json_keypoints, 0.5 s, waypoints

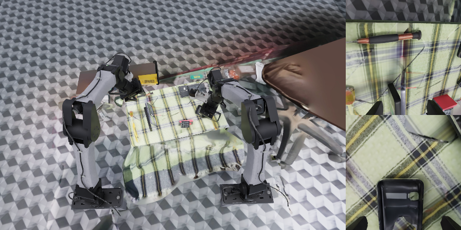R 399 -179 34, 12 23 -97, 89 -46 0, 86. L 452 143 95, 12 -41 -91, 24 -87 42, 52. Camera -103 -17 950, 46 0 -89, -3 -100 -2
{"right": {"points": [384.8, -206.2, 150.3, 352.3, -154.6, 34.2, 446.3, -202.8, 34.6]}, "left": {"points": [437.6, 192.0, 204.1, 460.4, 111.8, 110.6, 443.1, 174.3, 80.2]}}

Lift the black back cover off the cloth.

{"right": {"points": [379.9, -207.3, 130.3, 347.4, -155.9, 14.2, 441.9, -203.3, 14.9]}}
